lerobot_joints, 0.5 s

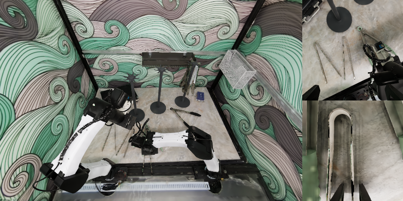R joints 74 120 84 -52 7 71, 131 68 15, 15 -1 -99, 5 -100 1, 22. L joints -29 69 91 -89 -2 -4, 199 199 298, 36 -16 -92, -41 -91 0, 94. Camera -147 74 865, 65 -2 -76, -2 -100 1
{"right_j1.pos": 73.9, "right_j2.pos": 120.1, "right_j3.pos": 83.6, "right_j4.pos": -51.7, "right_j5.pos": 7.5, "right_j6.pos": 71.0, "right_grip.pos": 24, "left_j1.pos": -28.7, "left_j2.pos": 69.2, "left_j3.pos": 91.1, "left_j4.pos": -88.8, "left_j5.pos": -1.7, "left_j6.pos": -4.2, "left_grip.pos": 100}

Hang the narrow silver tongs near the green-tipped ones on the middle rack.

{"right_j1.pos": 73.6, "right_j2.pos": 120.3, "right_j3.pos": 84.4, "right_j4.pos": -52.4, "right_j5.pos": 6.8, "right_j6.pos": 70.9, "right_grip.pos": 0, "left_j1.pos": -28.7, "left_j2.pos": 69.2, "left_j3.pos": 91.1, "left_j4.pos": -88.8, "left_j5.pos": -1.7, "left_j6.pos": -4.2, "left_grip.pos": 100}
